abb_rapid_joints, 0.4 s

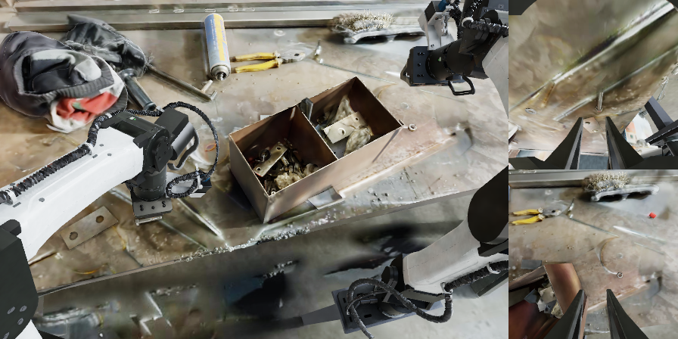R joints -24 95 88 -52 -9 -12, 392 -456 199, 53 -6 -84, -16 -99 -3, 31. L joints -39 112 85 -69 -11 48, 282 121 61, 3 21 -98, -100 -4 -4, 31. Camera 3 -6 700, 43 -14 -89, -23 -97 4
T_ROB_R: MoveAbsJ [-23.8,95.0,87.6,-51.5,-9.0,-11.8], vmax, fine, tool0;
T_ROB_R: g_MoveTo 30.5;
T_ROB_L: MoveAbsJ [-39.2,112.1,84.7,-68.9,-10.6,47.8], vmax, fine, tool0;
T_ROB_L: g_MoveTo 31.4;

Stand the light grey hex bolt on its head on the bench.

T_ROB_R: MoveAbsJ [-27.7,97.4,81.2,-43.3,-4.7,-7.7], vmax, fine, tool0;
T_ROB_R: g_MoveTo 31.4;
T_ROB_L: MoveAbsJ [-39.2,114.1,83.3,-70.4,-11.7,48.7], vmax, fine, tool0;
T_ROB_L: g_MoveTo 30.9;
